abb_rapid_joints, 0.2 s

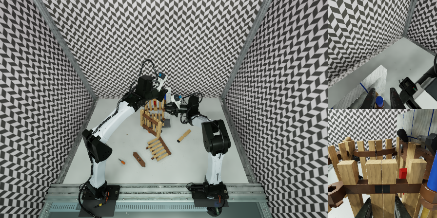R joints 11 117 73 48 -75 4, 433 -56 235, 9 100 1, 100 -9 -1, 25. L joints -37 118 127 -32 4 3, 470 -63 352, 68 -60 -41, -66 -75 0, 18. Camera -113 -59 887, 63 1 -77, 0 -100 -1
T_ROB_R: MoveAbsJ [10.8,116.6,72.6,48.1,-74.7,4.2], vmax, fine, tool0;
T_ROB_R: g_MoveTo 24.6;
T_ROB_L: MoveAbsJ [-36.8,117.9,127.1,-32.5,3.5,2.6], vmax, fine, tool0;
T_ROB_L: g_MoveTo 17.5;

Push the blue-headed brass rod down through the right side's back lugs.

T_ROB_R: MoveAbsJ [9.9,119.0,75.1,51.5,-79.2,7.6], vmax, fine, tool0;
T_ROB_R: g_MoveTo 0.0;
T_ROB_L: g_MoveTo 16.8;
